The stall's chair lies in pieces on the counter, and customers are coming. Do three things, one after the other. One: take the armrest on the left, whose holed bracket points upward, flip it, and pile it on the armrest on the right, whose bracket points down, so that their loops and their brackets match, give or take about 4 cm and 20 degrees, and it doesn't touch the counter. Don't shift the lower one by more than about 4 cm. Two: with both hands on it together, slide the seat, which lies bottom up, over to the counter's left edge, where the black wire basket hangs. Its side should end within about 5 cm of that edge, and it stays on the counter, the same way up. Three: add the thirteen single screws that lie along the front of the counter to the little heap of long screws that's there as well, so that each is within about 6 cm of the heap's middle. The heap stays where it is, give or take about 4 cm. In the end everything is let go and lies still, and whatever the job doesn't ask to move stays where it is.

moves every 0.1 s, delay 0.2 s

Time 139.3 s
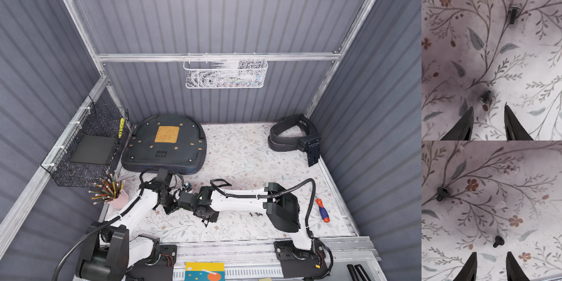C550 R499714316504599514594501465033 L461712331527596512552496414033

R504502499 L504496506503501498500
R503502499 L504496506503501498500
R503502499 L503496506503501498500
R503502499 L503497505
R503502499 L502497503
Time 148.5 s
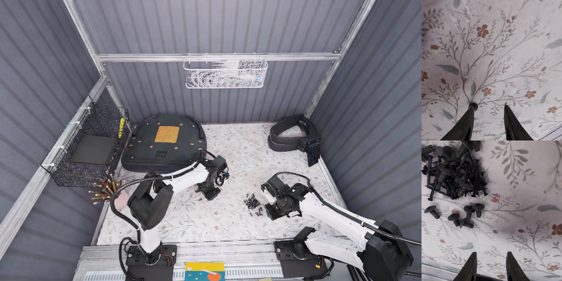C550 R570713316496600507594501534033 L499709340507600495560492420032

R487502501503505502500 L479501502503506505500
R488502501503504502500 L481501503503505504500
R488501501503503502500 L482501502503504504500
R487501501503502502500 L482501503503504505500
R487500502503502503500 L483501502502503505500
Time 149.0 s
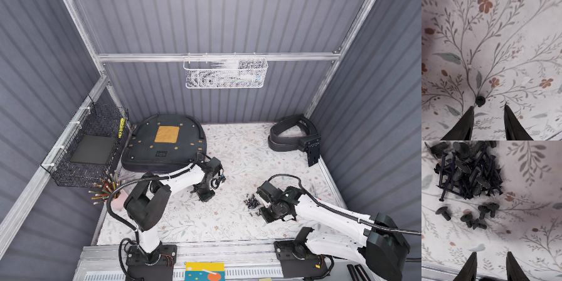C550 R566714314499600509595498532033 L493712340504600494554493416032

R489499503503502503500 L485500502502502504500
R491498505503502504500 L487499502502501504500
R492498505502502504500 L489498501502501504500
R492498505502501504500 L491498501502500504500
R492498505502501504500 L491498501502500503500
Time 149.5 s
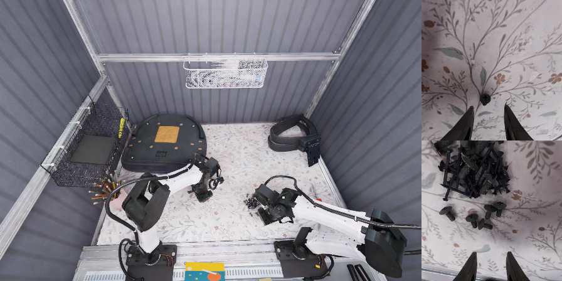C550 R565715313501600509595496531033 L491712340503600495551494414032

R492497505502500505500 L491498501502500503500
R492497505502500505500 L491498500501500503500
R492497505502500505500 L490498500501500504500
R492497505502500505500 L490498500501500504500
R492497505502500505500 L490498500501500504500
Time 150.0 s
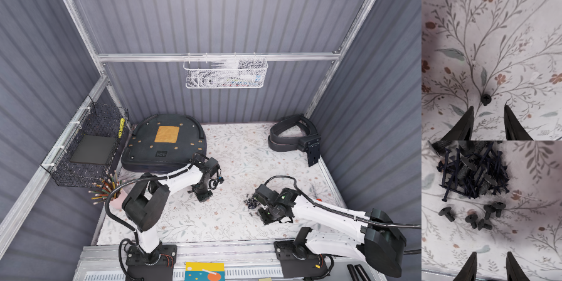C550 R565715313502600509595496530033 L491712340503600495551495414032

R492497505502500505500 L490498500501499504500
R493497504502500504500 L490498500501499504500
R494498502501500503500 L490498500501499504500
R496498501 L490498500501499504500
R497498501 L490498500501499504500
R498498501 L491498499501499503500
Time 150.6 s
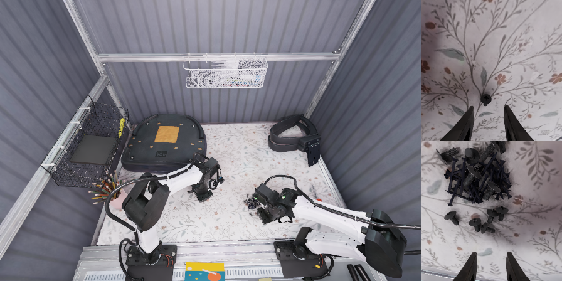C550 R563715314499599511595497530033 L491712340503600496550495414032

R498499501 L493498499
R498498501 L495499498
R498499500 L497500498
R498499500 L497500498
R497498500 L497500498
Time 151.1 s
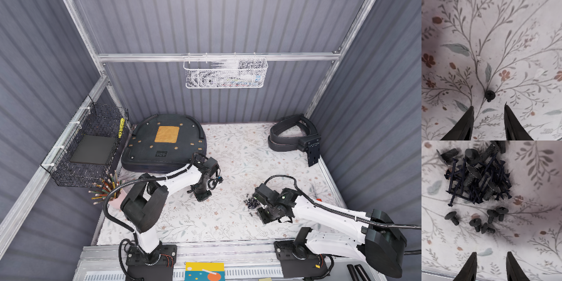C550 R563715314499599511595497530033 L489712341501600497551497414032

R498498500 L497500498
R498498500 L498501498
R498499501 L498501499
R498499501
R498498501
R498499500
R498504500500499501474 L500506500
R498510501500499501474 L500513499
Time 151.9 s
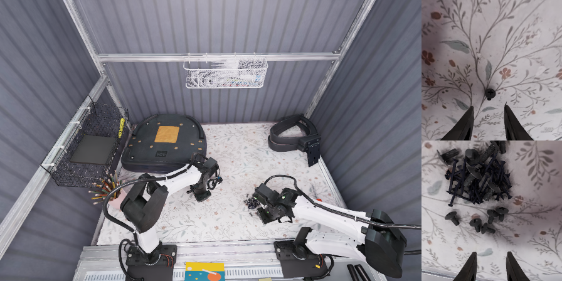C550 R563715314499599511595497530033 L489712340500600497551497414032

R499514501500500501487 L500518500
R501518499 L502520502
R500515499 L504519505
R499512500 L505518505
R499508501 L504515504500500500468
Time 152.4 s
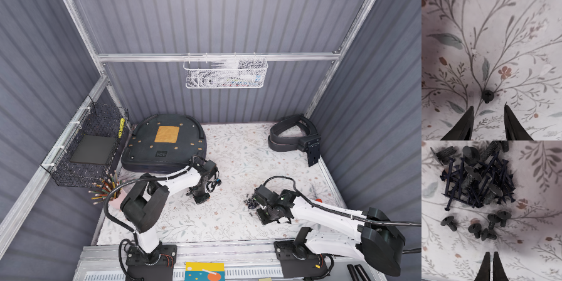C550 R563718314499599512595498530004 L488715339500600496551497414032

R500506500 L503512503499500501468
R501504499 L503510503499500501487
R502504498 L503509502499500501489
R503504498 L503509503499500501489
R503504497 L502509502499500501489
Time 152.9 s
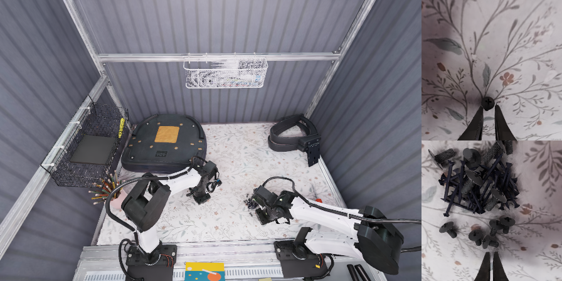C550 R562720315497599513595499530004 L488717339500600497551497414011

R502504500 L508495502499496499490
R500504503 L514482501499491498490
R500504504 L517475501498490498490
R497503507 L527477501499488497490
R495500510 L533484496498488497490
R493500513 L539491492497487497490
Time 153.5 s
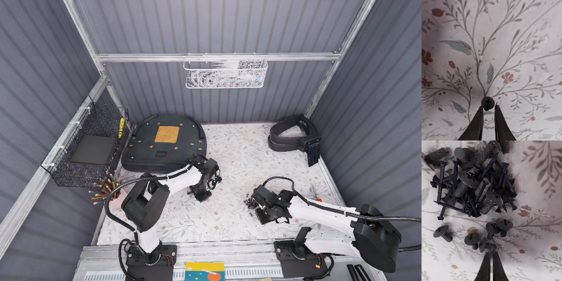C550 R563721315499599512596498529004 L489712341501600498557498418011

R492500514 L541496492496486497490
R492500512 L541501493496486497490
R493500510502498502500 L541503493496486497490
R495494506502498502500 L542502493496486496490
R497487503 L543502493496485496490
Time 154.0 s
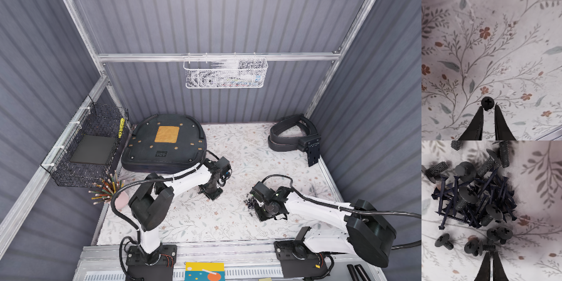C550 R562721318499600510596498529003 L502708339505600499568496427011

R502473502501500501500 L542502494496486496490
R506460502 L541503493496486497490
R507464501 L532504494496489498490
R521473501497503499530 L530504494496490498490
R535481501495505497530 L529504494496490498490
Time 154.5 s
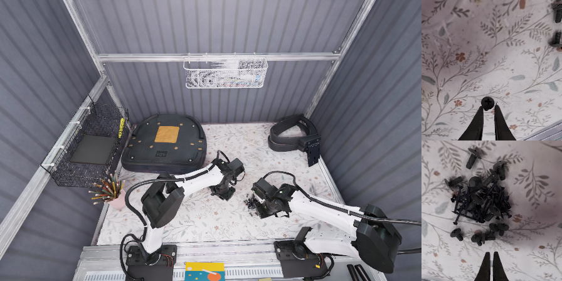C550 R561713320496599514596500529003 L515707338509600499578492438011

R539483503495506497517 L531504494497491498490
R536483505496504499500 L539505493497489497490
R533485505496502500500 L546504491496487497490
R534487506496503500500 L552504491496485496490
R522490503497500501500 L540505492496488497490
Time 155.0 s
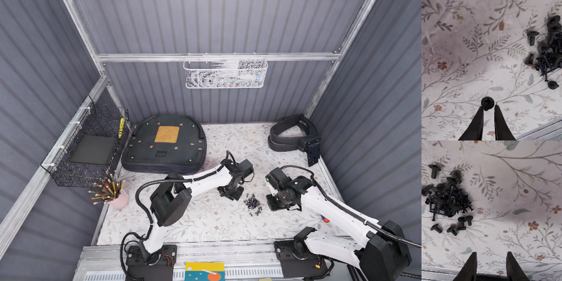C550 R574706324500599512599498516033 L525706337512599499584490447011

R523489505498500501500 L537508491496488497490
R528489507498501502500 L538511491496487498490
R533487510498503502500 L544513492496486497490
R534487511497503502500 L534517491496490498490
R533488511497502502500 L519521492497494500490
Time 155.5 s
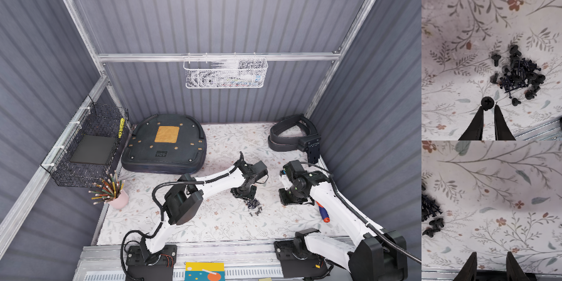C550 R588702327502599510600497505033 L540706335516599501591485460011

R532489511497502502500 L509521495497496500490
R518492506498499502500 L509521496
R505495502498496502500 L508524497
R496497499499495503500 L507521496498500500514
R495497499499496503500 L508518496498500500513
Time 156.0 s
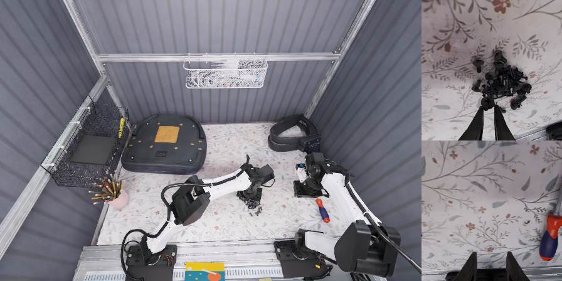C550 R602699332504600508600496495033 L544709334517599500593484467011

R496497500499497503500 L508503496498500500511
R496497500499498503500 L507491497
R496497500499498502500 L494483496499497501511
R496497500499498502500 L482480495499494503511
R496497500 L475483493499493504506
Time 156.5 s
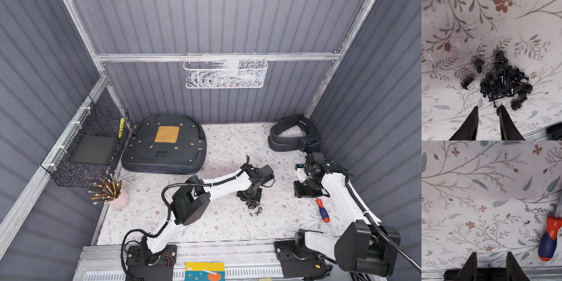C550 R602699331504600507600497498033 L544709334517599500593484467025

R496497500 L468480495501490503500
R496497500 L463481499503488503500
R496497500 L460485500503487504500
R496497501 L460487502503487504500
R496497501 L461489502503487504500
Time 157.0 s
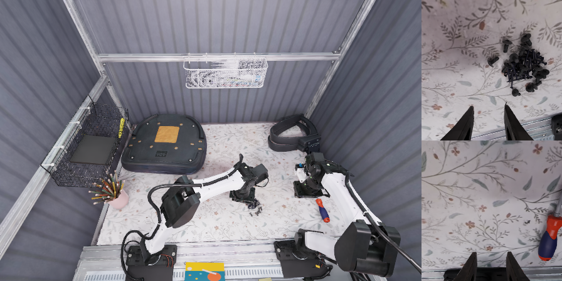C550 R602699331503600507600497498033 L533703331511599501597489476033

R496498500 L462490501503488505500
R496498500 L474492501503491503500
R496498500 L479493501503492503500
R496498500 L481495501502493503500
R496498500 L480496501502493503500
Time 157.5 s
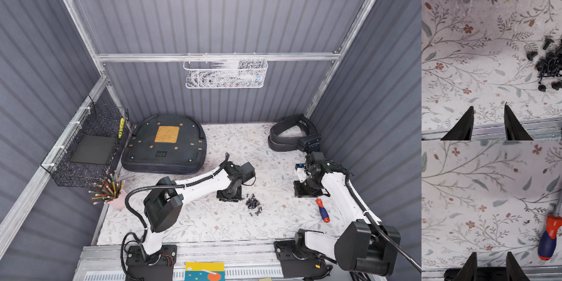C550 R602699331503600506600497498033 L519698330506600504599494489033

R496499500 L482496501501493503500
R497499500 L485496501501494502500
R498500500 L488496501501495502500
L488497500501496502500
L489497500501496502500
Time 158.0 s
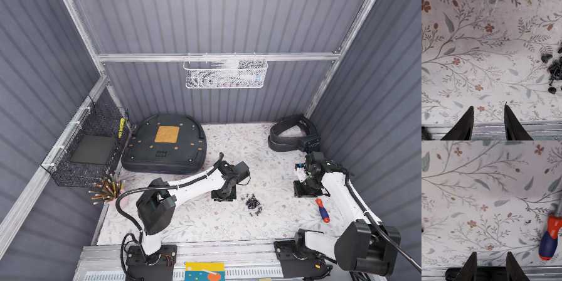C550 R602698331502600506600498498033 L512697330503600506600497496033

L489497500502497502500
L490498500501497502500
L493499500501498502500
L496499501
L497500501
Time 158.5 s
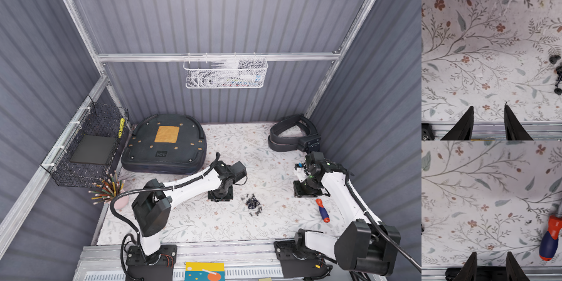C550 R601698331502600506600498499033 L509696330502600506600498499033

L498500501
L498500501
L498500501
L498500501
L498500501
L498500501
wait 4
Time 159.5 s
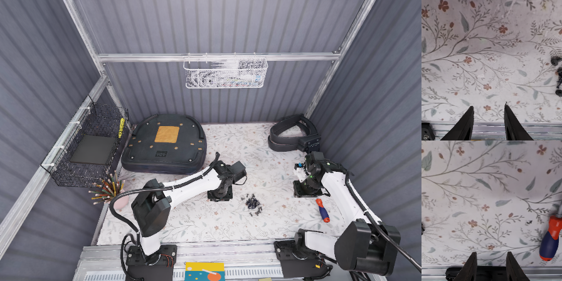C550 R601698331502600506600498499033 L508696330501600507600499500033

hold
hold
hold
hold
hold
